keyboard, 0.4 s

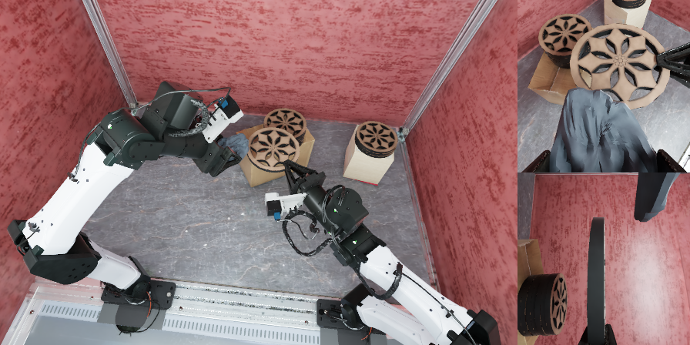R 90 583 418, -56 -5 83, 3 -100 -4, 9. L -57 519 416, 60 68 43, 58 0 -81, 74. Camera 904, 2 83 56, 100 -3 0

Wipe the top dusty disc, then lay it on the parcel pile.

R> d2 x9 L> x41
